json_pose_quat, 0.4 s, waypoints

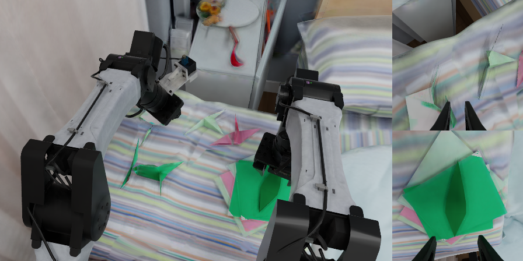R 430 -165 80, 0 0 -100, -26 -96 0, 53. L 572 80 55, 36 -28 -89, -58 -81 2, 20. Camera 103 -55 701, 55 9 -83, 17 -99 0
{"right": {"position": [0.430, -0.165, 0.080], "rotation": [0.001, -0.991, 0.133, 0.002], "gripper": 0.053}, "left": {"position": [0.572, 0.080, 0.055], "rotation": [0.080, 0.927, -0.294, 0.221], "gripper": 0.020}}

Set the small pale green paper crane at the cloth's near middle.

{"right": {"position": [0.430, -0.165, 0.081], "gripper": 0.054}, "left": {"position": [0.561, 0.053, 0.047], "rotation": [0.230, 0.876, -0.368, 0.211], "gripper": 0.021}}
